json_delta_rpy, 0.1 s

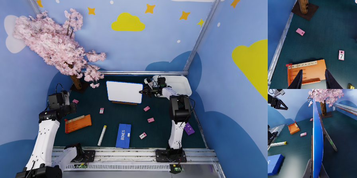R 433 -111 166, 7 98 -19, 96 -12 -27, 7. L 264 362 210, 64 13 -75, 19 -98 0, 40. Camera -135 -51 894, 63 -1 -78, 0 -100 1

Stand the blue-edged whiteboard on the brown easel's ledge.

{"right": {"grip": 0.00}, "left": {"grip": 0.43}}
